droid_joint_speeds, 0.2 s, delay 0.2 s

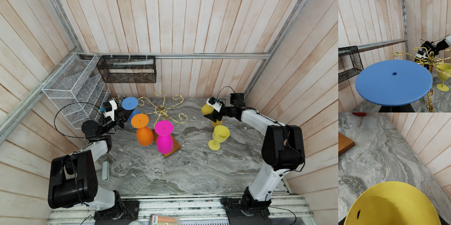R joints 1 110 79 -15 -40 -52, 492 -195 152, 52 65 -55, 85 -48 24, 81. L joints 14 90 41 79 66 -21, 377 235 316, 55 -81 20, -81 -57 -12, 11. Camera -51 62 801, 63 -1 -77, -2 -100 0

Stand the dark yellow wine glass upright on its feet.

[-0.22, 0.19, -0.19, 0.88, -0.54, 0.72, 0.19, 0.00, 0.00, 0.00, 0.00, 0.00, 0.00, 0.94]
